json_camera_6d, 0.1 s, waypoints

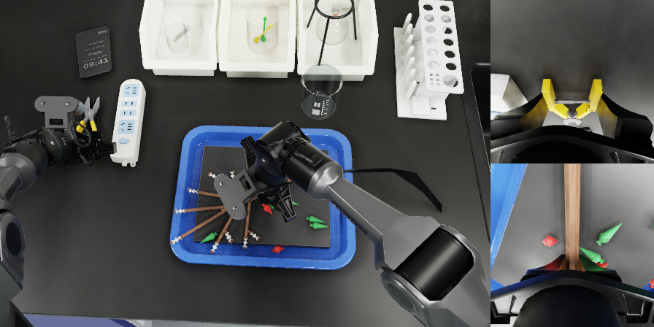R 32 50 884, -9 32 94, 47 85 -25, 15. L -333 -41 965, 3 -17 98, -100 -1 3, 59. Camera 850, -4 -45 -89
{"right": {"position": [0.032, 0.050, 0.884], "rotation": [0.880, -0.418, 0.223, 0.466, 0.849, -0.247], "gripper": 0.015}, "left": {"position": [-0.333, -0.041, 0.965], "rotation": [-0.002, 0.985, 0.173, -1.000, -0.007, 0.029], "gripper": 0.059}}

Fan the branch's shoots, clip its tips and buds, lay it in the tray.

{"right": {"position": [0.033, 0.047, 0.878], "rotation": [0.879, -0.425, 0.215, 0.469, 0.851, -0.235], "gripper": 0.000}, "left": {"position": [-0.332, -0.043, 0.961], "rotation": [0.029, 0.980, 0.196, -0.999, 0.022, 0.035], "gripper": 0.058}}
